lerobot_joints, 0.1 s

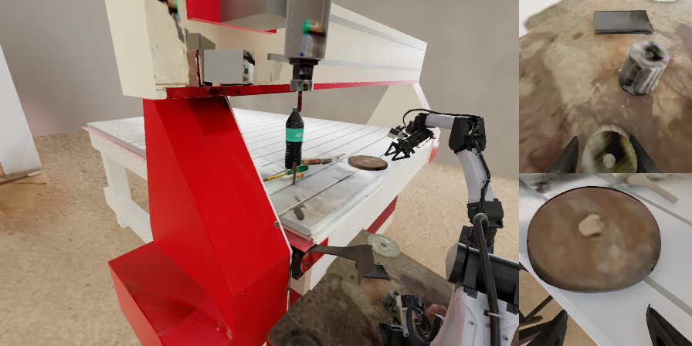R joints -46 128 125 -83 -49 -85, 398 -656 238, 58 49 -65, 65 -76 1, 70. L joints -84 141 36 68 -35 -15, 135 44 -42, 64 -61 -48, -73 -68 -11, 44. Camera 74 638 605, 64 -68 -37, -73 -69 0
{"right_j1.pos": -45.9, "right_j2.pos": 127.7, "right_j3.pos": 124.5, "right_j4.pos": -82.8, "right_j5.pos": -48.5, "right_j6.pos": -84.8, "right_grip.pos": 76, "left_j1.pos": -84.5, "left_j2.pos": 140.6, "left_j3.pos": 35.8, "left_j4.pos": 68.5, "left_j5.pos": -35.0, "left_j6.pos": -15.2, "left_grip.pos": 48}

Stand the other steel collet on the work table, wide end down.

{"right_j1.pos": -45.5, "right_j2.pos": 128.9, "right_j3.pos": 127.3, "right_j4.pos": -84.3, "right_j5.pos": -49.6, "right_j6.pos": -84.9, "right_grip.pos": 77, "left_j1.pos": -84.5, "left_j2.pos": 140.6, "left_j3.pos": 35.8, "left_j4.pos": 68.4, "left_j5.pos": -35.0, "left_j6.pos": -15.2, "left_grip.pos": 36}
